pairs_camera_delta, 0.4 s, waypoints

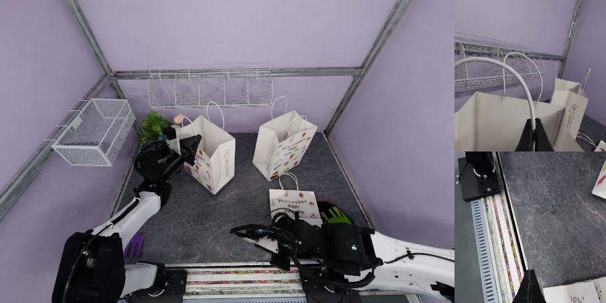R 93 281 534, -60 38 70, 25 -75 61, 0. L -105 -49 643, 63 -69 35, 74 40 -54, 2. Camera 793, 0 -64 -77

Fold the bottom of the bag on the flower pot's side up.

R: position x=-19 y=+1 z=+5 rotation rx=+0.9 ry=+1.8 rz=+5.4 | L: position x=+35 y=-7 z=-28 rotation rx=-8.8 ry=-11.2 rz=-2.0 grip=-2
